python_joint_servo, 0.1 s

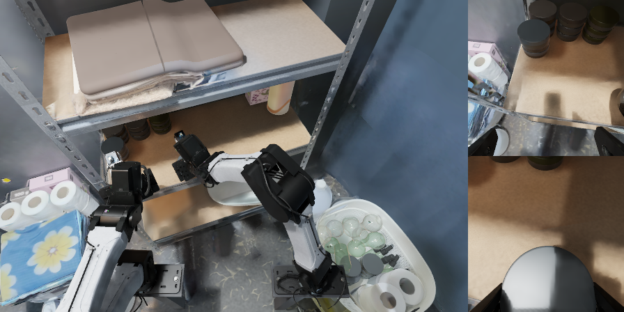R joints 49 118 72 -2 11 10, 368 137 402, 57 37 -73, 55 -84 1, 78. L joints -2 39 26 -30 -21 -21, 239 284 493, 69 34 -64, 47 -88 3, 94. Camera -139 -16 1195, 56 0 -83, 0 -100 0
right.servo_j([0.847, 2.054, 1.259, -0.041, 0.188, 0.182])
right.gripper.move(0.078)
left.servo_j([-0.028, 0.687, 0.460, -0.529, -0.369, -0.370])
left.gripper.move(0.094)

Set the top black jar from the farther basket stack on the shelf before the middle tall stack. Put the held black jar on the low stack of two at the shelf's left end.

right.servo_j([0.857, 2.193, 1.443, -0.046, 0.117, 0.105])
right.gripper.move(0.066)
left.servo_j([-0.039, 0.657, 0.436, -0.613, -0.323, -0.333])
left.gripper.move(0.095)
